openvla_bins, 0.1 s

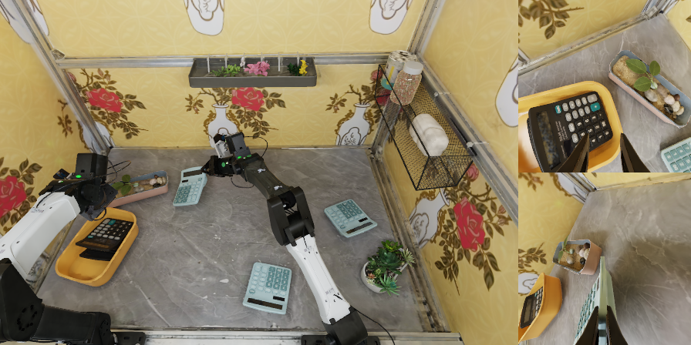R -195 -10 1035, -84 14 53, 54 11 83, 7. L -472 87 841, -41 18 90, 53 -75 39, 30. Camera 859, -3 -67 -75

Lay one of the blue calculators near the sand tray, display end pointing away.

128 130 130 128 128 128 0 128 128 128 128 128 128 84
